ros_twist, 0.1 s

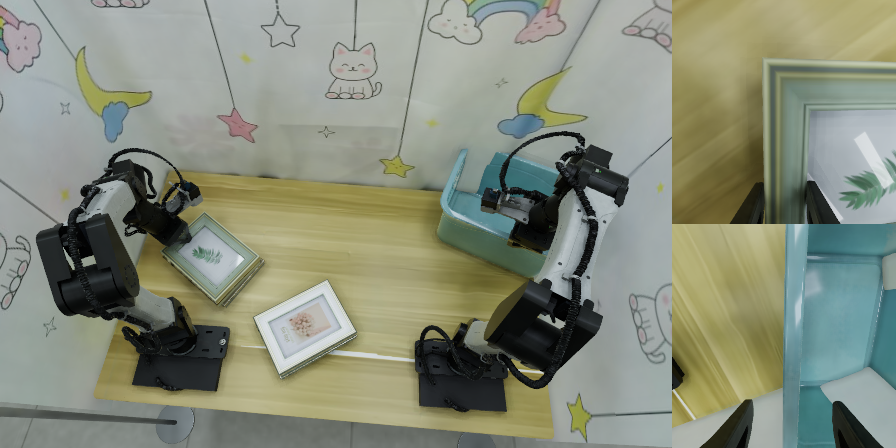R 230 -391 206, 18 11 -98, 92 -37 13, 54. L 239 355 63, 12 -26 -96, -56 -81 15, 27. Camera -162 -40 955, 46 3 -89, 7 -100 1

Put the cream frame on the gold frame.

right_twist: {linear: {x: 0.000, y: 0.000, z: 0.000}, angular: {x: 0.00, y: 0.00, z: 0.00}}
right_gripper: {position: 0.054}
left_twist: {linear: {x: 0.002, y: -0.002, z: 0.019}, angular: {x: 0.00, y: 0.00, z: 0.00}}
left_gripper: {position: 0.038}
